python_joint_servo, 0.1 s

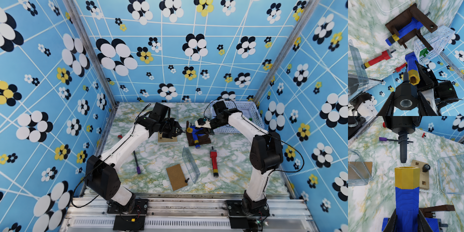R joints 16 111 90 -53 -55 -84, 360 -58 175, -6 82 -56, 96 21 21, 26. L joints -29 88 80 -43 28 -110, 318 45 238, 28 -66 -69, 87 -13 48, 28. Camera -124 65 896, 64 1 -77, 1 -100 0
right.servo_j([0.281, 1.934, 1.570, -0.925, -0.954, -1.473])
right.gripper.move(0.026)
left.servo_j([-0.505, 1.527, 1.389, -0.743, 0.482, -1.914])
left.gripper.move(0.028)

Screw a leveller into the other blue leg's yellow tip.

right.gripper.move(0.000)
left.servo_j([-0.508, 1.505, 1.406, -0.718, 0.485, -1.921])
left.gripper.move(0.000)
